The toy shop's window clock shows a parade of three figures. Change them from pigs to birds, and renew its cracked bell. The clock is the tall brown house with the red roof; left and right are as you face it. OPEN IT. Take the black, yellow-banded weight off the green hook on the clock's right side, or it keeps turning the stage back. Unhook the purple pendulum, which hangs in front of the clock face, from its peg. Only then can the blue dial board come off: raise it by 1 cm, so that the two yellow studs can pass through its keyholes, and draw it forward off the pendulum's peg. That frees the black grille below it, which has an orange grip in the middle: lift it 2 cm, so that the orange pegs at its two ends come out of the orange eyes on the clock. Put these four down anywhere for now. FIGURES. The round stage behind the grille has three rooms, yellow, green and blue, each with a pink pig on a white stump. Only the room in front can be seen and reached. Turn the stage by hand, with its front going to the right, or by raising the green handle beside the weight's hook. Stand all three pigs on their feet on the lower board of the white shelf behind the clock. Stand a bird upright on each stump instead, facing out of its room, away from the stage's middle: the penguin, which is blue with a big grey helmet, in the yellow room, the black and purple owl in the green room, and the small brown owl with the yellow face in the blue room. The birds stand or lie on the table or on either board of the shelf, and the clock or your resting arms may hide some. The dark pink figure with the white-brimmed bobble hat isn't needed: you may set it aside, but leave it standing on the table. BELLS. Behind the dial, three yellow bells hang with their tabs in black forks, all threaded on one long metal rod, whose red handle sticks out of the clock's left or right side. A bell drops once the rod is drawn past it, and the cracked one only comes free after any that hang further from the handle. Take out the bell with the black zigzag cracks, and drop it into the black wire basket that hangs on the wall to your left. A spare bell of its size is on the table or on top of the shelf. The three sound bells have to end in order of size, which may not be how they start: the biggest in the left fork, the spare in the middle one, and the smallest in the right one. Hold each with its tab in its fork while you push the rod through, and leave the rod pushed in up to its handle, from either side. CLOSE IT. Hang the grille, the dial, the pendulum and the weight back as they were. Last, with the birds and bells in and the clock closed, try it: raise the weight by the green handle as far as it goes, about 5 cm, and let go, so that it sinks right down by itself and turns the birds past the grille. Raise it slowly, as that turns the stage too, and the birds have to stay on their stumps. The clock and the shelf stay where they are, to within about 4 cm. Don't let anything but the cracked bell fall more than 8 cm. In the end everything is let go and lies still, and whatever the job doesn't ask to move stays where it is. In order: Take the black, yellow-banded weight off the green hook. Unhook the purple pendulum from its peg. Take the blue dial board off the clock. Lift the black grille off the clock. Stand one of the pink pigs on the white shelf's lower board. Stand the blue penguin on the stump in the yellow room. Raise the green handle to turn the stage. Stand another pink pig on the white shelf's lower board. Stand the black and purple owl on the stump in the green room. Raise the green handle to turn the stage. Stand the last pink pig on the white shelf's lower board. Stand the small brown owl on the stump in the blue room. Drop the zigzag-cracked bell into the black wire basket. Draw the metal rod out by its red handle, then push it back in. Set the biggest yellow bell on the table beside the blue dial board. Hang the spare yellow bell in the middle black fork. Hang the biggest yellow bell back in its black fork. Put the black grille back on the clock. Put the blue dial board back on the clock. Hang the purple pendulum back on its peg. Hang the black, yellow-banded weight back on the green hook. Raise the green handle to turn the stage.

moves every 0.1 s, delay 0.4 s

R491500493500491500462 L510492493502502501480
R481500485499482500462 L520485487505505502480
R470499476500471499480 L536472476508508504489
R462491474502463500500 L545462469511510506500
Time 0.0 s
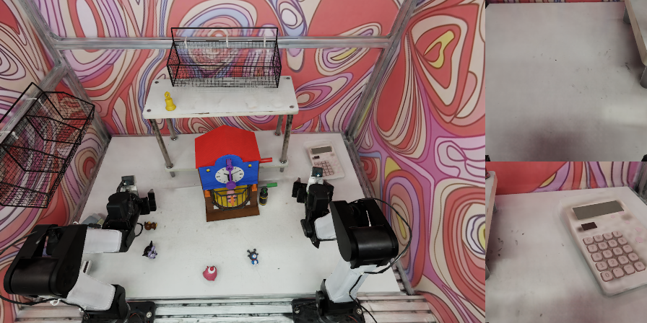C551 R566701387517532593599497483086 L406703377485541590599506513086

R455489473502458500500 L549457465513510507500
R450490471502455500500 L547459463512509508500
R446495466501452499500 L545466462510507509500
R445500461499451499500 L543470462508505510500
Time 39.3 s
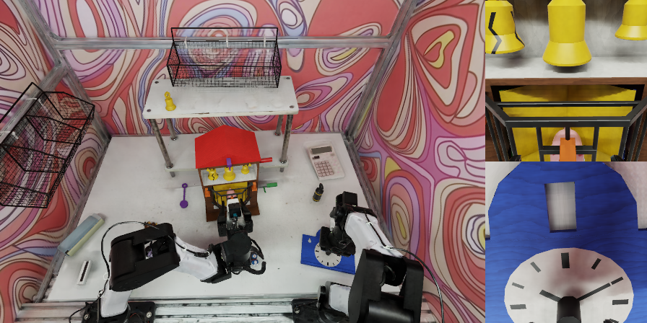C551 R574714326499600502596501473035 L492683354486500599599500514050

R466449517530484501500
R465449522533485502500
R466448526535486503500
R466446531537486503500 L500500500500500500460
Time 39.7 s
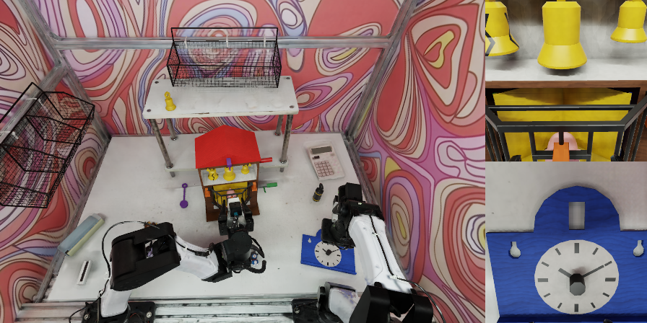C551 R571700329502598518598502481035 L493682355486500599599499514050

R466444534539486503500 L500500500500500500460
R467442535540487503500 L500500500500500500477
R468442535541487502500
R473449532537490502500
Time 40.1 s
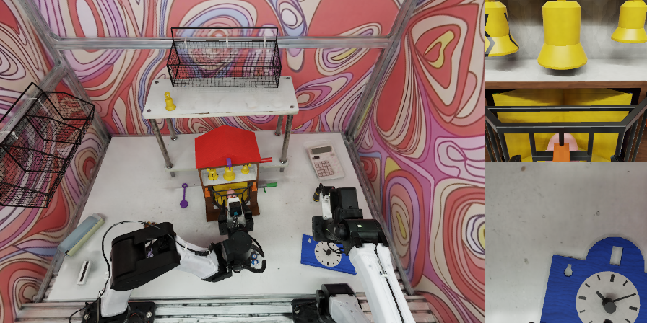C551 R560685334495587549600505501035 L493682355486500599599499514040

R478452529534491501500
R488463521525495501500
R495472514517498500500
R498480508511499500500
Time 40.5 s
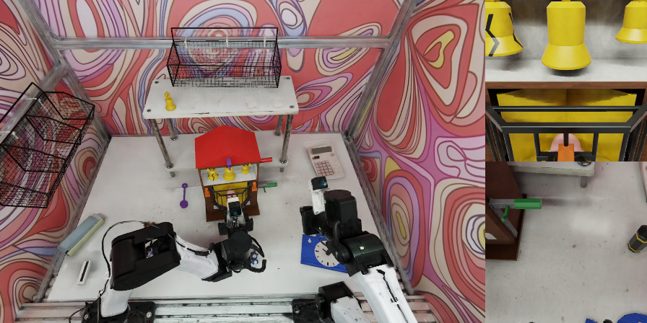C551 R548670343481563575598505521035 L492682355485500599599499515009

R499487505507500499500
R500490503506500499500
R500491503505500499500
R501493502504500499500
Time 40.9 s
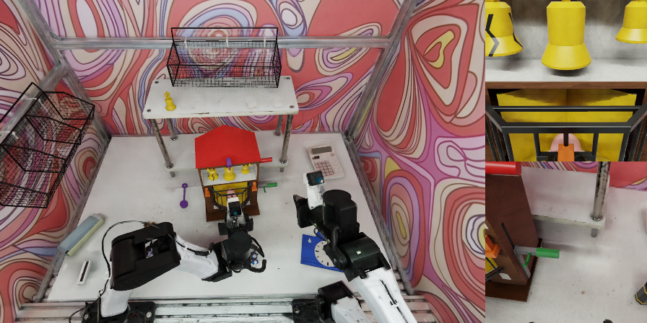C551 R544663348475547585596502527035 L492682355485500599599499515009

R501496501
R500498500
hold
hold
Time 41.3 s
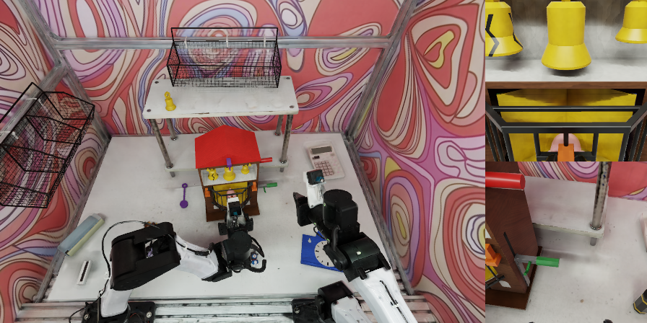C551 R544660349475543587596500527035 L493682355485500599599499515009

hold
L501497499
L501494498
L501494498
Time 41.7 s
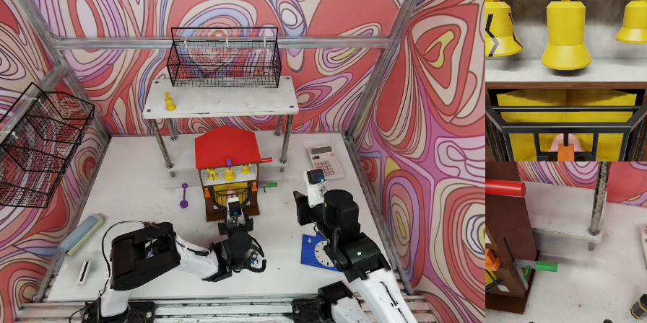C551 R544659349476542588596499527035 L493682355485500599599499515009

L501491498
L501488498
L501487498
L500484498
L500482498
L500482498
L500479498
L500477498502500497500
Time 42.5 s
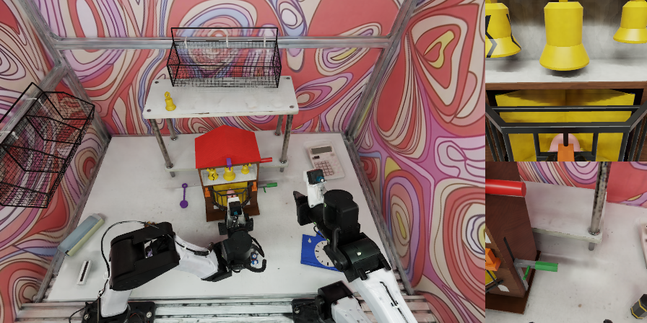C551 R544659349476542588596499527035 L493682356486500599599500514009

L499477499502500496500
L499477499502500495500
L500478498502500494500
L500479498502500494500
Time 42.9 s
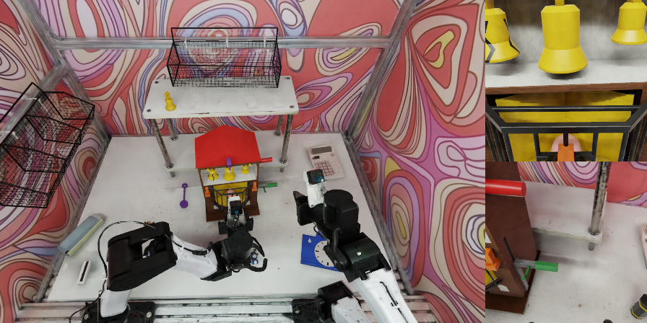C551 R544659349476542588596499527035 L493682356486500599599503514009

L500479498502500493500
L500479498503499493500
L500482499502499493500
L499488499502499495500
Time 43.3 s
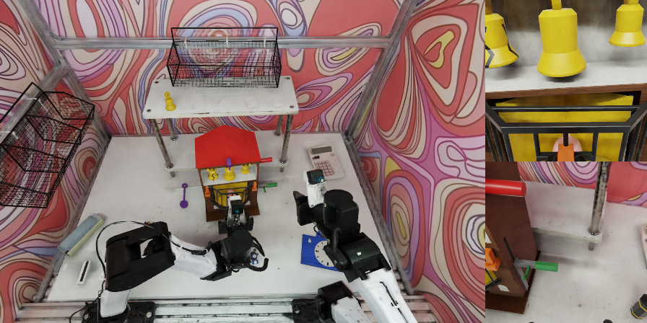C551 R544659349476542588596499527035 L493681356486501599599505514009

L497495499501499497500
L496501499
L495503499
L495503499
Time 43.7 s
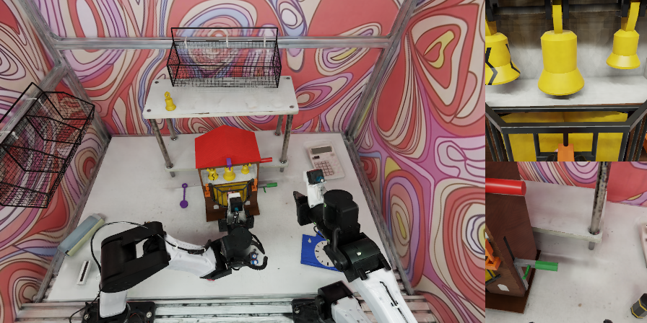C551 R544660349476542587596499527035 L493676356487500599599501513009

L496503499
L496503499
L496504499
L496504499
